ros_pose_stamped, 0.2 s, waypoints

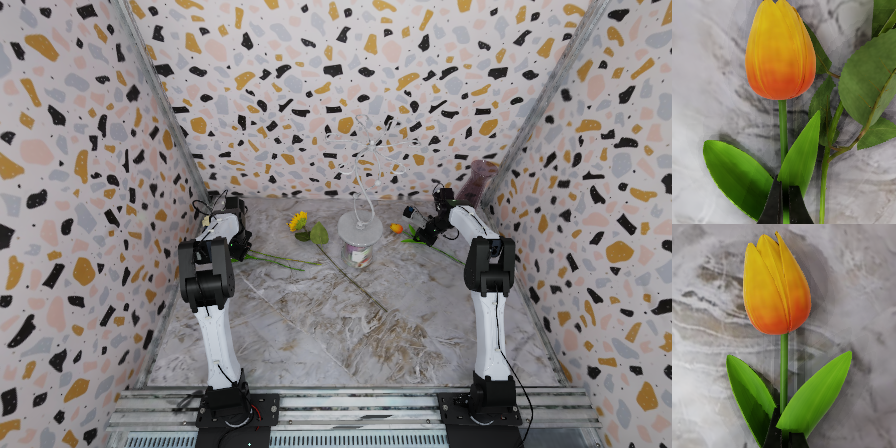R 548 -245 14, 24 34 -91, 82 -58 0, 4. L 470 394 15, 20 20 -96, 94 -30 13, 4. Camera -124 88 885, 65 -3 -76, -1 -100 3
right_pose: {position: {x: 0.5484, y: -0.2448, z: 0.0144}, orientation: {x: -0.868, y: -0.449, z: -0.190, w: 0.096}}
right_gripper: {position: 0.0040}
left_pose: {position: {x: 0.4702, y: 0.3940, z: 0.0149}, orientation: {x: -0.793, y: -0.591, z: -0.144, w: 0.022}}
left_gripper: {position: 0.0040}

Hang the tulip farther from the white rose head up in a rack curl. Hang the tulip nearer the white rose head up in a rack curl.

right_pose: {position: {x: 0.5158, y: -0.2309, z: 0.0871}, orientation: {x: -0.844, y: -0.449, z: -0.262, w: 0.131}}
right_gripper: {position: 0.0012}
left_pose: {position: {x: 0.4479, y: 0.3664, z: 0.0912}, orientation: {x: -0.802, y: -0.557, z: -0.216, w: 0.009}}
left_gripper: {position: 0.0016}
